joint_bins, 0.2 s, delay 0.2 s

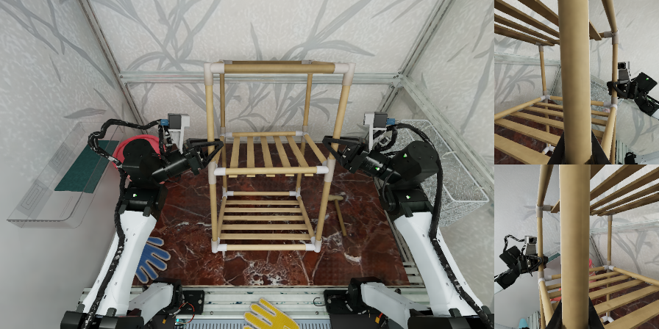R joints 4 63 69 6 -55 35, 295 -150 479, 51 85 13, 80 -42 -42, 16. L joints -6 64 69 3 55 -32, 294 137 468, 48 -87 9, -81 -41 42, 16. Camera -120 64 893, 63 -1 -78, 0 -100 1

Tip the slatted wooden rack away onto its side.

127 150 163 93 127 130 0 130 151 165 91 130 126 0
